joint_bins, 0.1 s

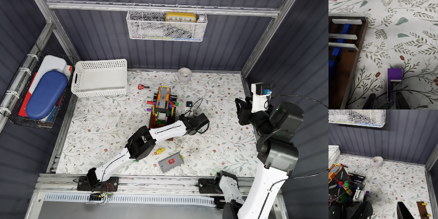R joints -19 55 91 -60 -27 -13, 248 -306 432, 91 19 -37, 20 -98 0, 37. L joints -61 151 128 -41 -45 -49, 387 -147 29, 76 7 -64, 3 -100 -8, 26. Camera -100 -15 981, 48 -1 -88, 2 -100 2

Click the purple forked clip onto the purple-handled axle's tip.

128 128 128 128 128 128 102 129 129 129 129 128 129 69
